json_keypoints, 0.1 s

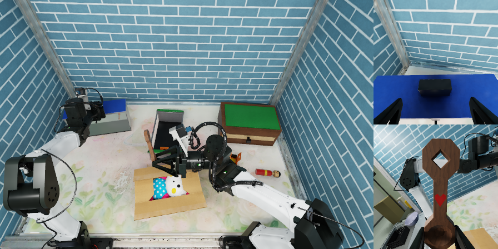R 183 29 323, -3 100 3, 85 5 -53, 33. L 520 359 213, 92 17 -34, 18 -98 0, 84. Camera -132 -48 875, 64 -2 -77, -1 -100 2
{"right": {"points": [187.1, -91.2, 318.6, 160.3, 27.3, 336.8, 205.6, 29.9, 308.4]}, "left": {"points": [408.8, 338.7, 254.4, 529.2, 308.3, 213.3, 510.1, 410.5, 213.2]}}

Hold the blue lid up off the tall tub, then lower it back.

{"right": {"points": [187.2, -91.3, 318.7, 174.5, 28.1, 327.9, 191.4, 29.1, 317.3]}, "left": {"points": [422.1, 342.4, 243.1, 542.5, 311.5, 202.4, 523.5, 414.1, 202.0]}}
